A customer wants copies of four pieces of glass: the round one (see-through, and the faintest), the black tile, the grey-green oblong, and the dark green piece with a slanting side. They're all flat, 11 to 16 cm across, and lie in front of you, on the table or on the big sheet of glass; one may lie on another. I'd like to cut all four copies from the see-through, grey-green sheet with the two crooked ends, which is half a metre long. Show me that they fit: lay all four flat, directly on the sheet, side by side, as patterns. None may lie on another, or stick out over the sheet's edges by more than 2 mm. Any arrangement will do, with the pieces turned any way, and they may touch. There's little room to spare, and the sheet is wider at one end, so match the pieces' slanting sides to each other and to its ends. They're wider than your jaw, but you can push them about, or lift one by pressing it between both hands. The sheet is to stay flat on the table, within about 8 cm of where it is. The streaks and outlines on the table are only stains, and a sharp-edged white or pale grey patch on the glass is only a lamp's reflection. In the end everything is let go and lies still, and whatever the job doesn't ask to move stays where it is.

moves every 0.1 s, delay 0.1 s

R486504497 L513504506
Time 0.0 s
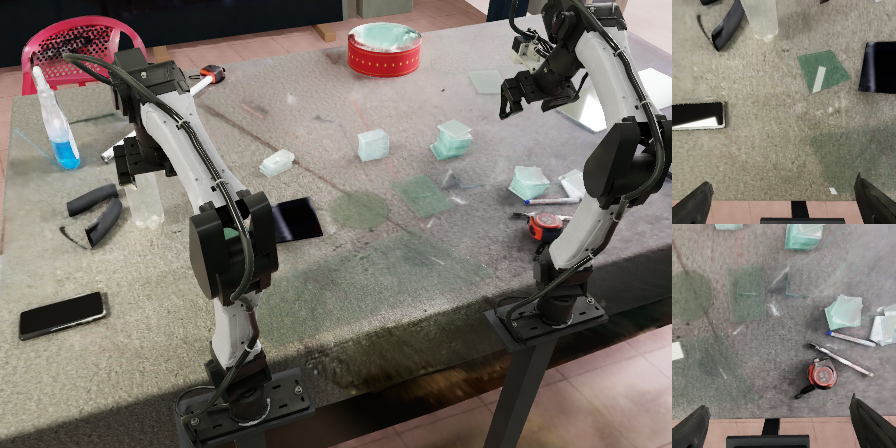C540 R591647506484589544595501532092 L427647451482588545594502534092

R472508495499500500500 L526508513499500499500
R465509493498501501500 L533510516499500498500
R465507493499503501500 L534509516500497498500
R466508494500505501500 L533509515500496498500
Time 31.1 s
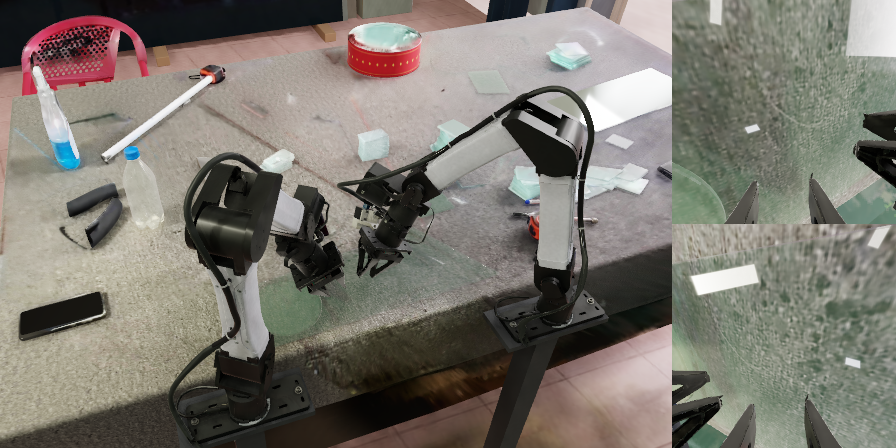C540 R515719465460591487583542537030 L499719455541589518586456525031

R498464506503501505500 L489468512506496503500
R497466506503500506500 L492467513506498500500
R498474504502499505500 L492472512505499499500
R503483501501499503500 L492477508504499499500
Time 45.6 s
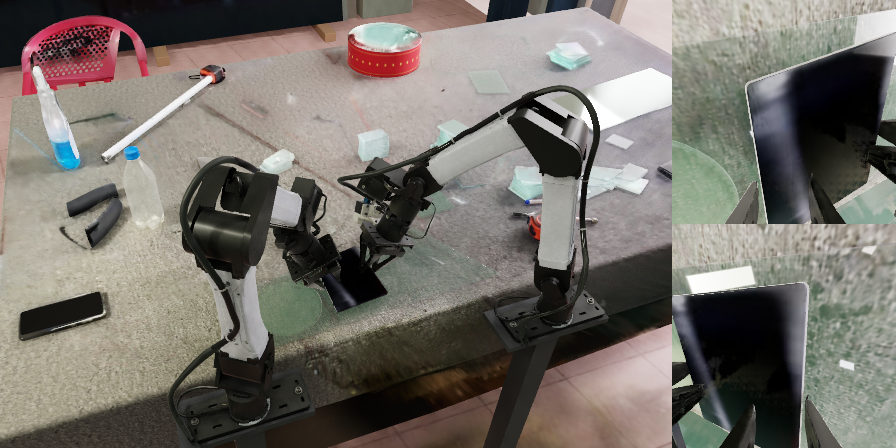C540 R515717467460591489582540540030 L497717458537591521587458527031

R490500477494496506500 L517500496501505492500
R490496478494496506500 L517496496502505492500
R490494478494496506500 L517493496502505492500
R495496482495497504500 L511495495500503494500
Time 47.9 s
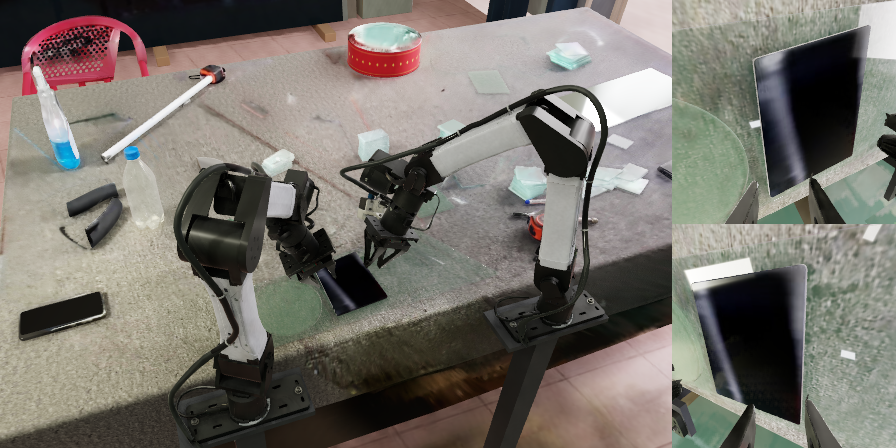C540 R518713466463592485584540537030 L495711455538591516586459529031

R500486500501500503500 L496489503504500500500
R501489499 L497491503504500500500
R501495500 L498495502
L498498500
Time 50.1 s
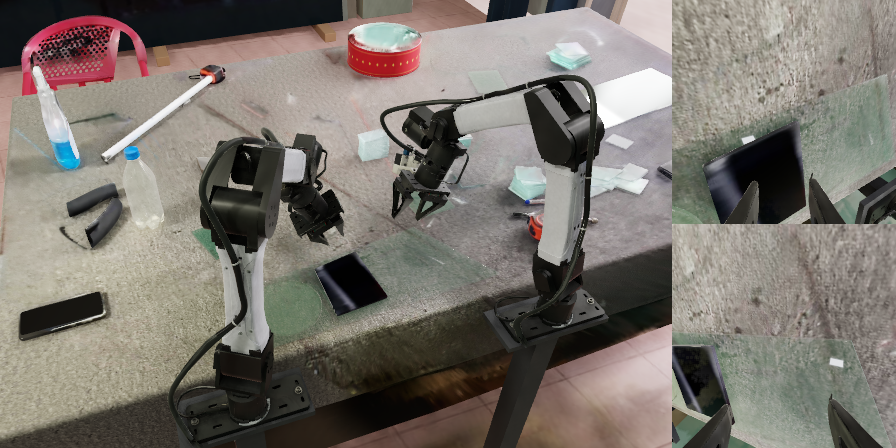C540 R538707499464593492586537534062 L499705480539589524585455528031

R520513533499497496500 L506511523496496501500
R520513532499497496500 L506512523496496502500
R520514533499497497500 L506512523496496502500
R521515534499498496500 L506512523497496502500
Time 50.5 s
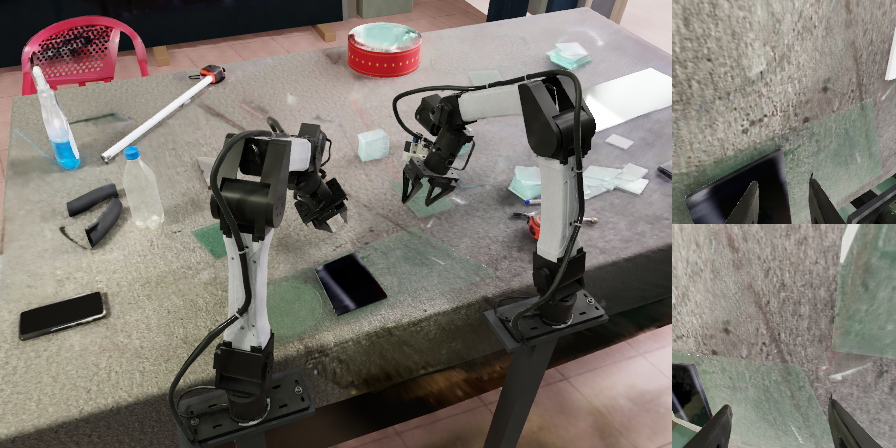C540 R545707511465593493587535534062 L501705489539589524584455530031

R521516534499498496500 L506513523496496501500
R522516534499498496500 L506513523496496501500
R523516535500498495500 L507514523496496501500
R523517534500498495500 L507514522496496502500
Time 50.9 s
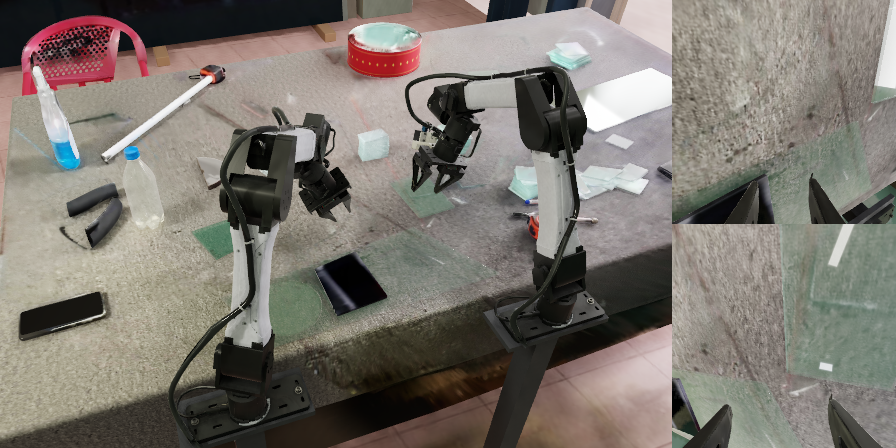C540 R552707523466594494588534534062 L503704498539589526583455532031

R523518535499498494500 L507515522496496502500
R523519533499498494500 L507515522496496502500
R521520531499499495500 L507516519496496502500
R517519522498499495500 L506516514496497501500
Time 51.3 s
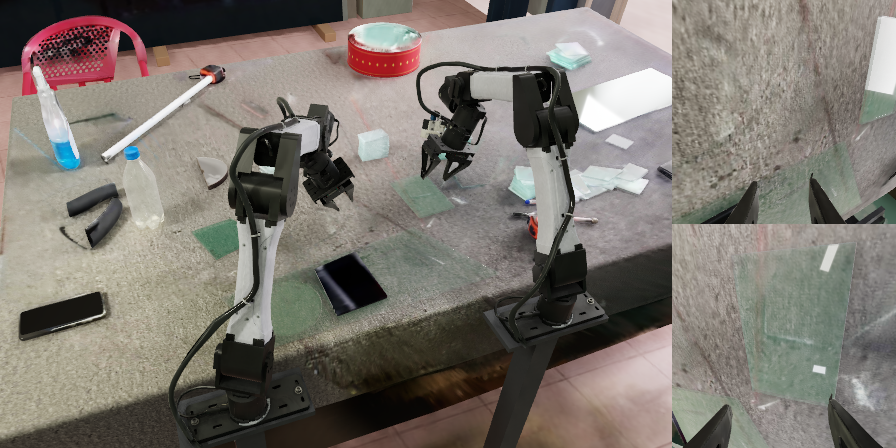C540 R559707536468595496588532534062 L505704507538589526582455534031

R508525514497498496500 L505516506496498501500
R501530508497498496500 L504517501496498502500
R499532504497499496500 L503517498496498502500
R499530502496499496500 L503517498496498502500
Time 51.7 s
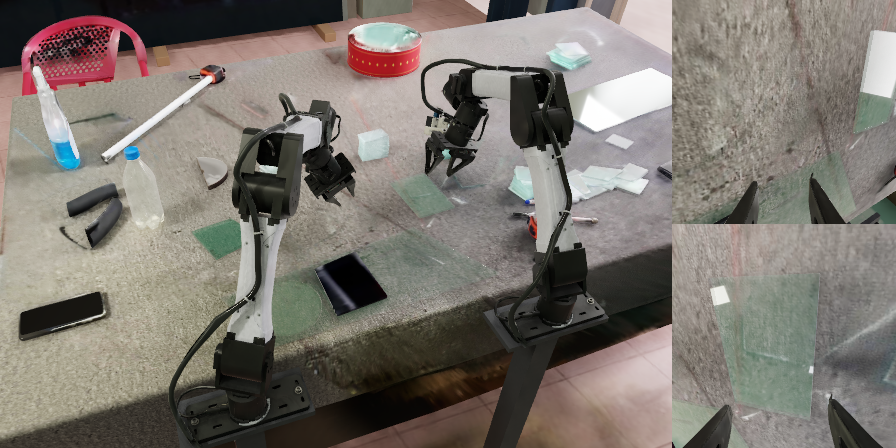C540 R561710541469595496589531535062 L505703510538589527582455535031

R498527503497499497500 L504517497496499502500
R497527504498499497500 L504517497496499501500
R498525503498499497500 L504515497496499501500
R498525503498500497500 L504509498
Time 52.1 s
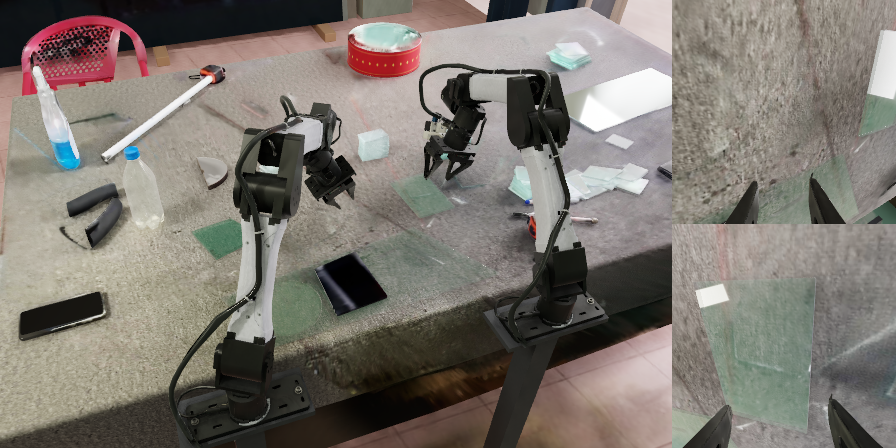C540 R561713542470595495589530535062 L505706509536590525582456537031

R498525503498500497500 L502504499
R498524502497500497500
R498523501497500497500
R498522501497500497500
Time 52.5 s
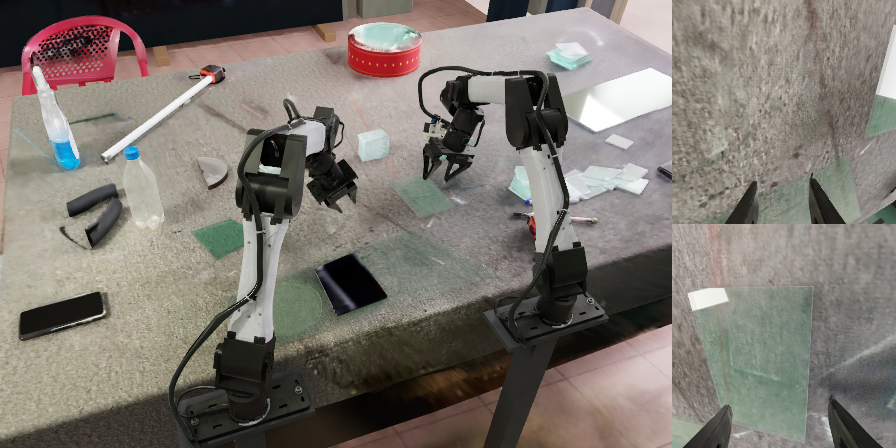C540 R561715543469595495589530535062 L506708509536590524582457538031

R498521500497500497500
R498520500497500497500
R498520499497500497500
R499520498497500497500
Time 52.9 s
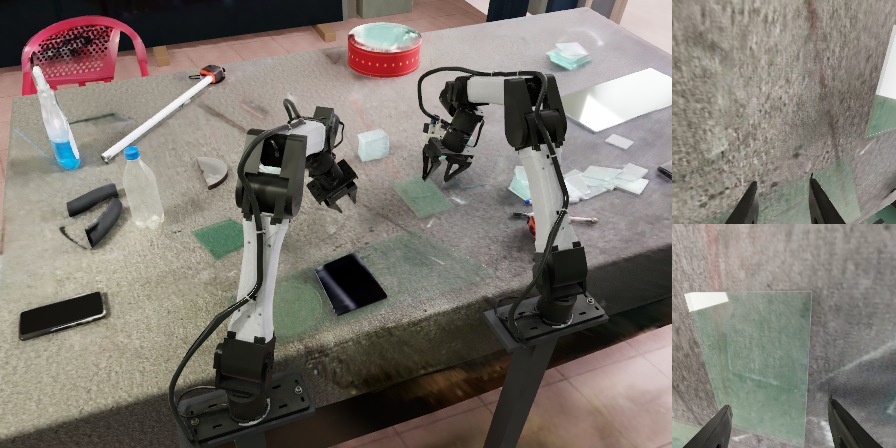C540 R561716544470595495589530535062 L506708509536590524582457538031

R499517497498500497500
R498510497
R498505497
R499504496
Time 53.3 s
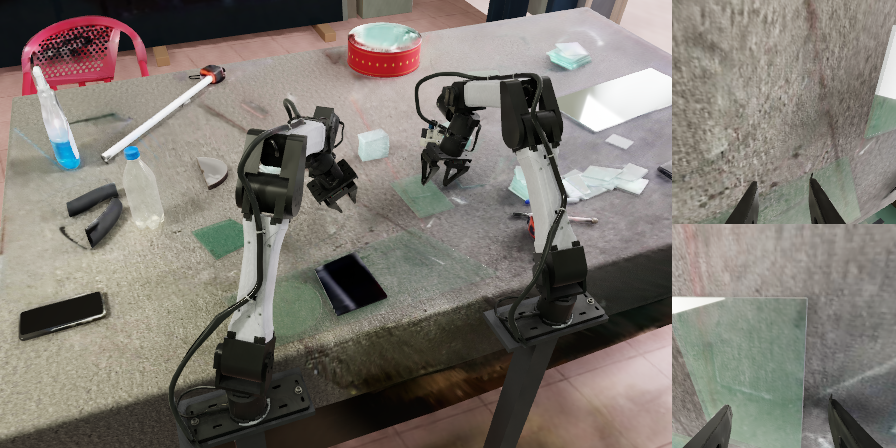C540 R560719544472596494589529535062 L506708509536590524582457538031

R501504497
R501504497
R501504497
R501503497
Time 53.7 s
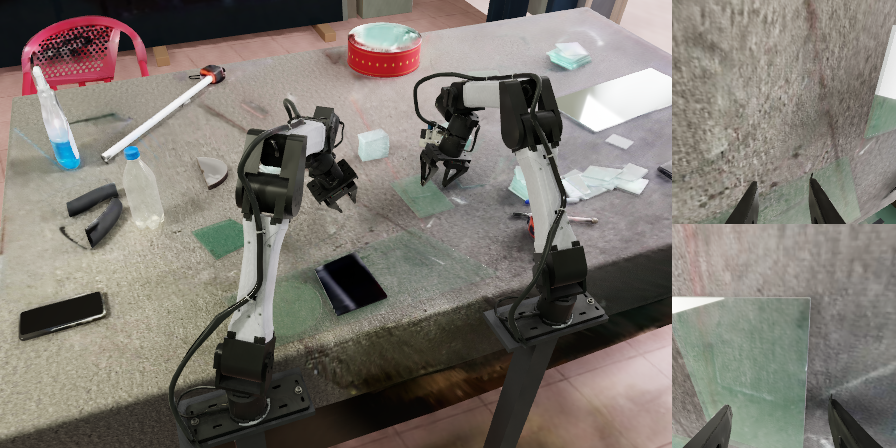C540 R560720544472596494589528535062 L506708509536590524582457538031

R501502498
hold
hold
hold
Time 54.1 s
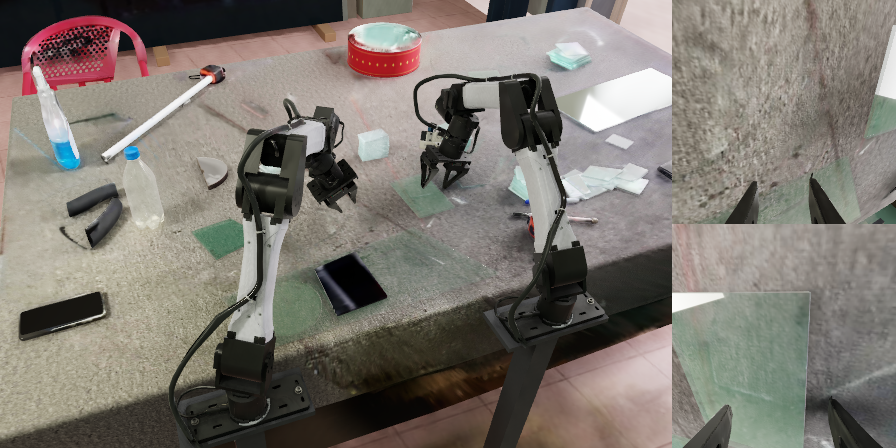C540 R560720543472596493590528534062 L506708509536590524582457538031

hold
R494499498500498501500
R488499496500497501500
R482499493500495501500
R478499490499494501500
R474499487499493501500
R472498485499492501500
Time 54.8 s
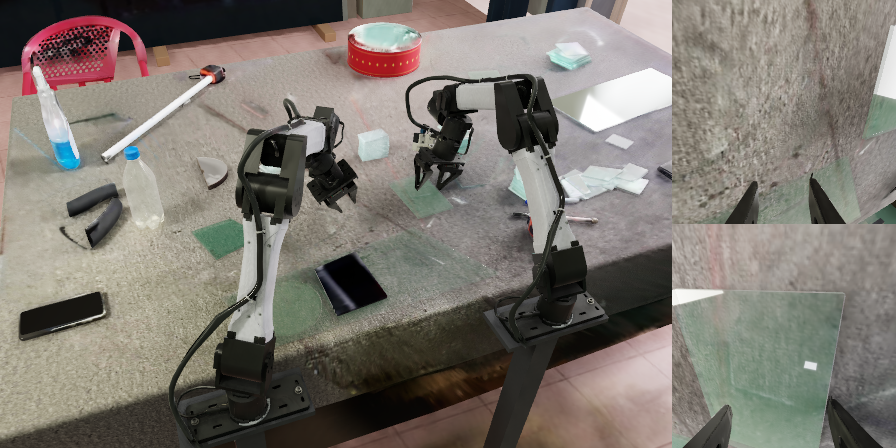C540 R556721541473596492588528538062 L506708509536590524582457538031

R468498482499491502500
R466498481499490502500
R468498481499491502500
R469498481499491502500
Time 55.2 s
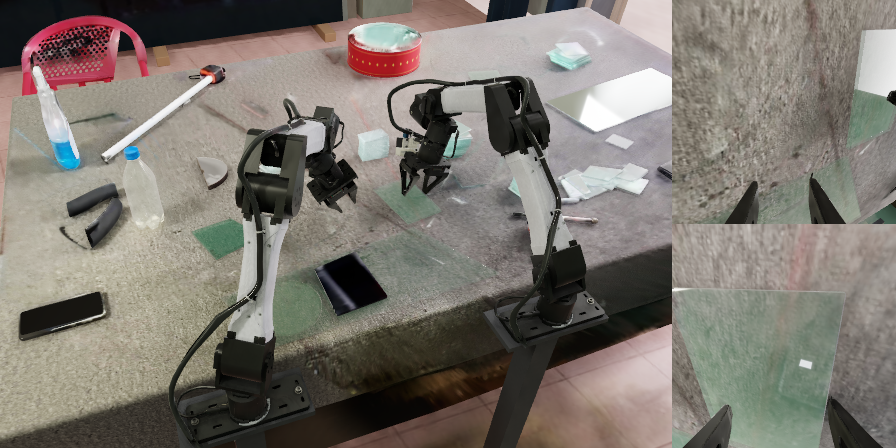C540 R546721536474596489584528547062 L506708509536590524582457538031

R469498481500491502500
R468498481500491503500
R467498481500491503500
R468498481501491503500
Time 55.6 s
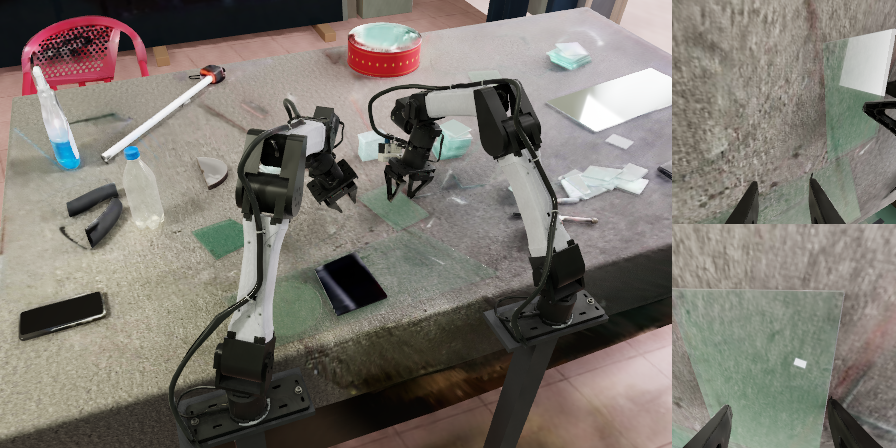C540 R537721530475596488579527555062 L506708509536590524582457538031

R472498484501492503500
R476498486500493503500
R483498490500495503500
R488498494500497503500
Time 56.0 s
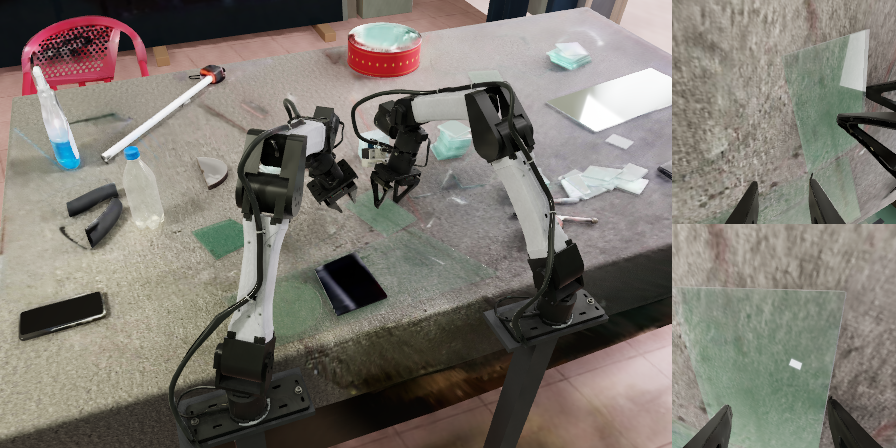C540 R529721526476596487574527561062 L506708509536590524582457538031

R497497499499500502500
R506495502498502502500
R511479503498506505489
R513462501498510509489
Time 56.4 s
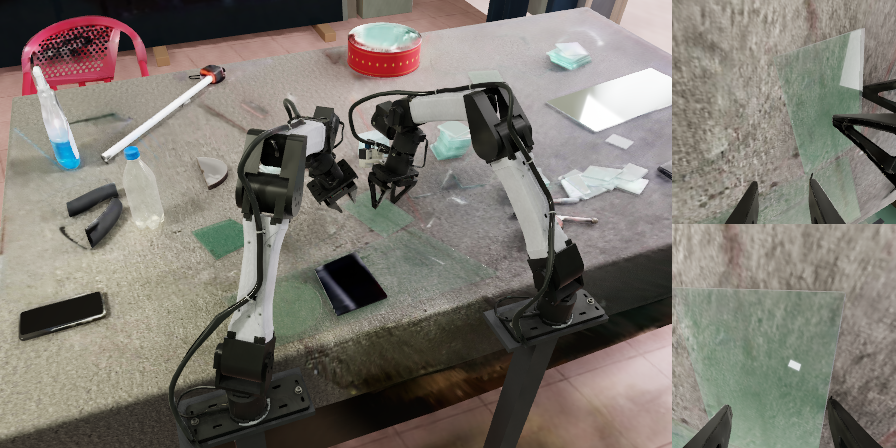C540 R528721526475596488574527562059 L506708509536590524582457538031

R516460499496512510485
R513460499497512510489
R509465499497511510495
R506473498497507508500
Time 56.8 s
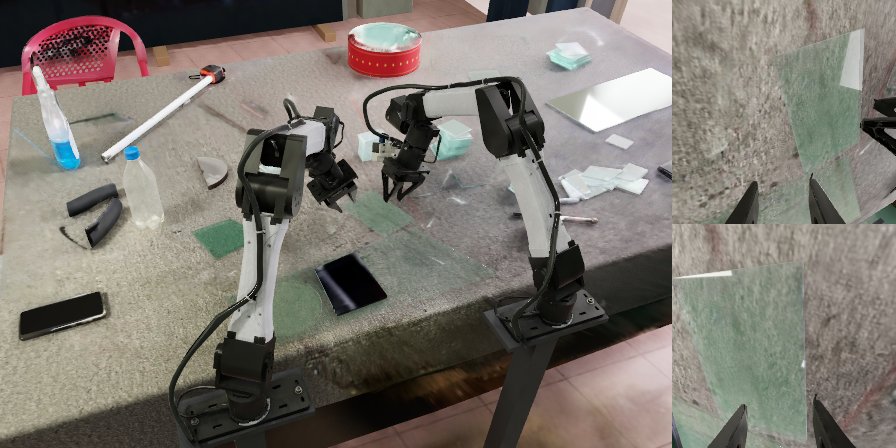C540 R534716525470594486579533552041 L506708509536590524582457538031

R505475498498506507489
R505475498498506506489
R506474498498507506495
R507472500499507507500
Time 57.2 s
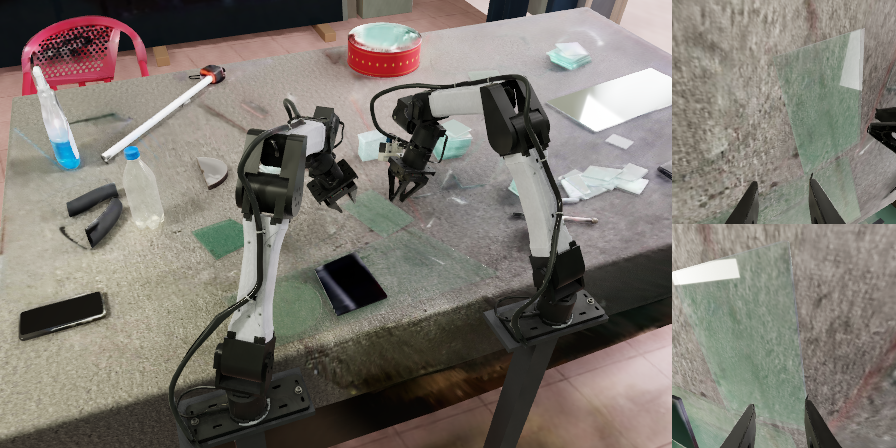C540 R535716524467593484581537546030 L506708509536590524582457538031

R508472500499508507500
R505473500500506507500
R502475501501504506500
R500477501501502505500
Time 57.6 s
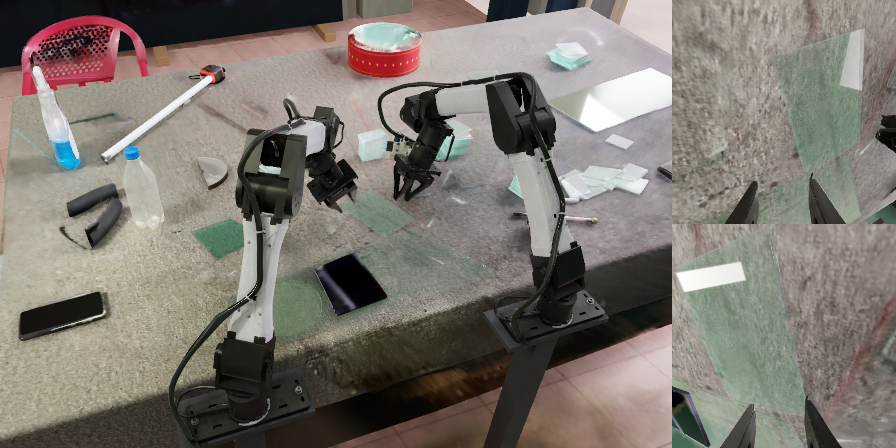C540 R538714523464592483583540540030 L506708509536590524582457538031

R500477502502502505500
R500478503502501505500
R500478502502501505500
R500480503503501504500
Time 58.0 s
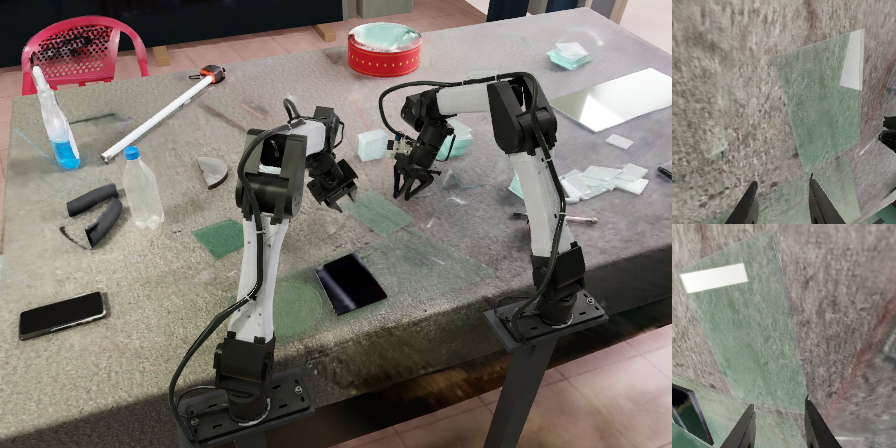C540 R538713523463591483582541539030 L506708509536590524582457538031

R500486502502501503500
R500494501
hold
hold
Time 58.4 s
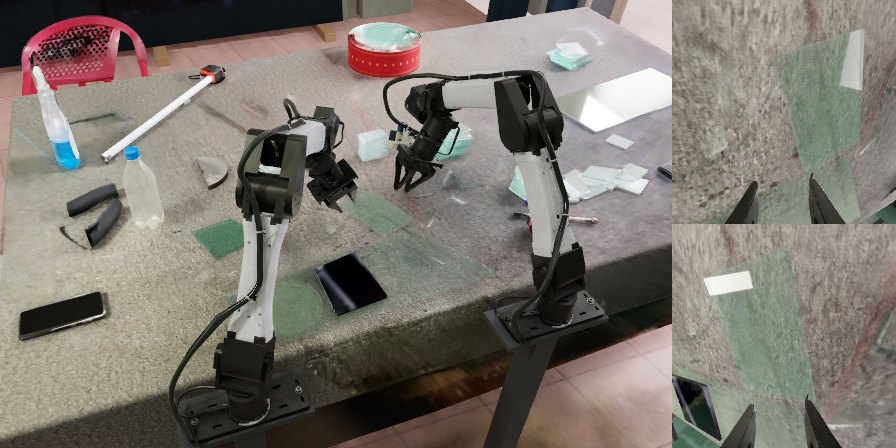C540 R537708524459590486581543540030 L506708509536590524582457538031

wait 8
R497509502500496499500 L505508504500497500500
R495517503500493499500 L510515508500493501500
R492523506500490499500 L515522511499490501500
R492527505500488499500 L517525508498490501500
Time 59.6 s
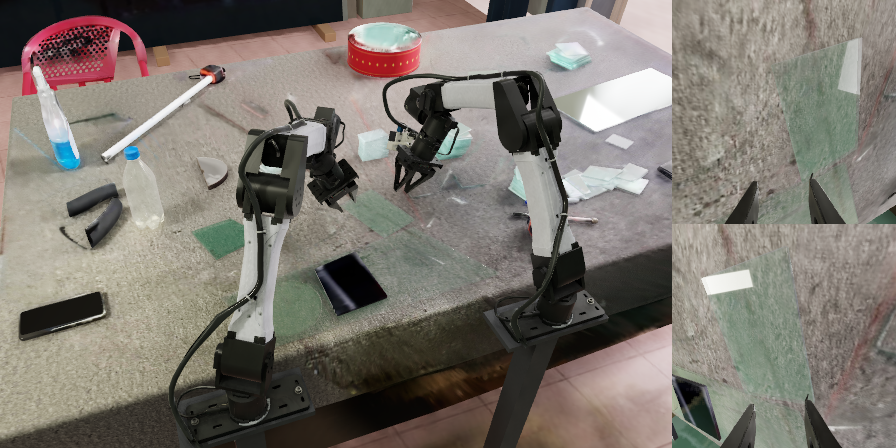C540 R537710524460590484581543540030 L507709511535590526580457541031

R493521503501489499500 L513519506498491500500
R493516503501490500500 L509514506499492500500
R493513504502491500500 L508511507499492500500
R492514504502491500500 L509512507500493501500
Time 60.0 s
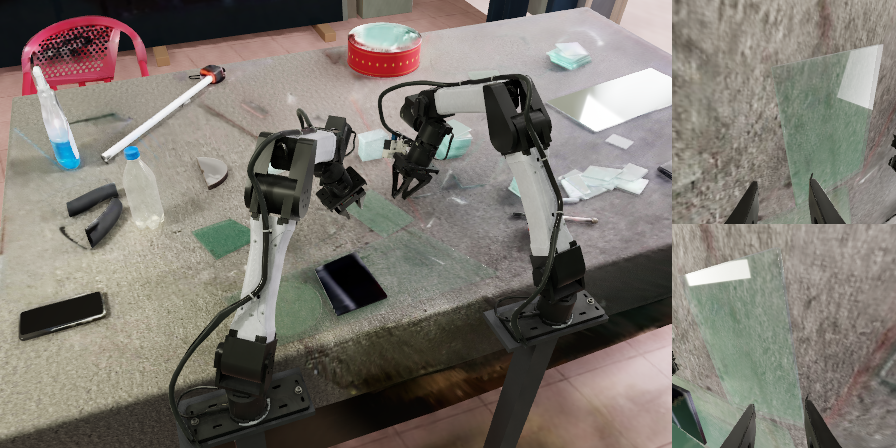C540 R536715526462590481578543545030 L511715513532591527577458548031

R494514501501492500500 L509510504500495501500
R494513500501492500500 L508509503500496500500
R493512500501493500500 L508508505500496500500
R492513500501493500500 L508510505500496500500
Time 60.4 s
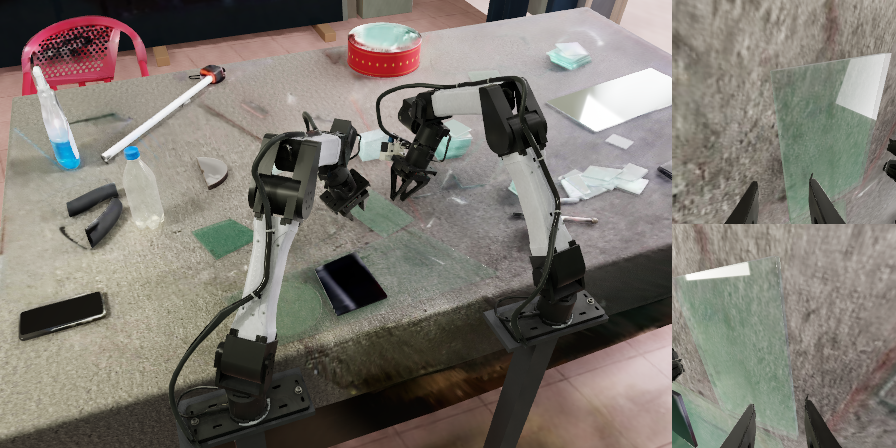C540 R536717527462590480576543548030 L512717514530591528574459552031

R493512499500493499500 L507509503
R493511499500493499500 L507508502
R493511499501493500500 L507507503500498500500
R493510499501494500500 L506506503
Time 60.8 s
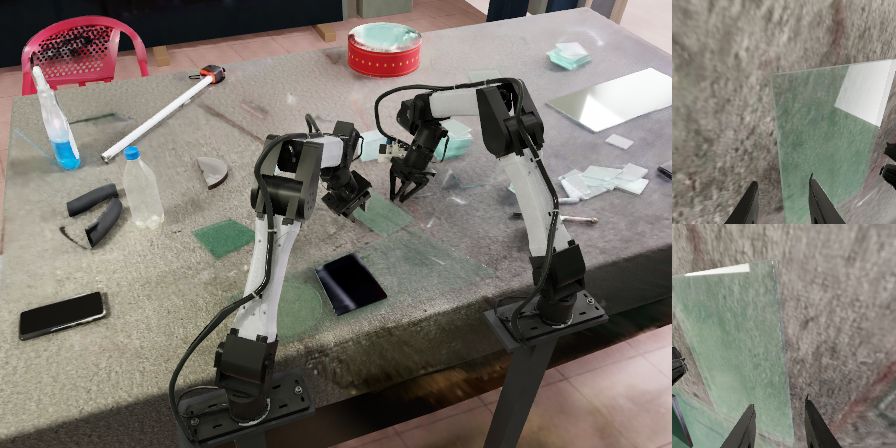C540 R536719527463590478575543550030 L513719515529591529573459555031

R493509498501495500500 L506505502
R493508498501495500500 L505504502
R493508498501495499500 L505503502
R493508498501495499500 L505503501
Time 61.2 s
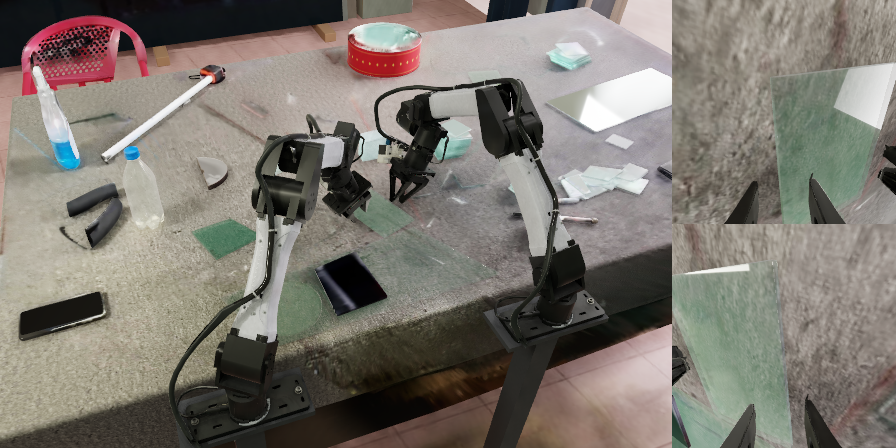C540 R536719527463590478575543551030 L513719515529591529572459556031

R493508498501495500500 L505504501
R495507498501496499500 L504503500
R498504499 L503502500
hold
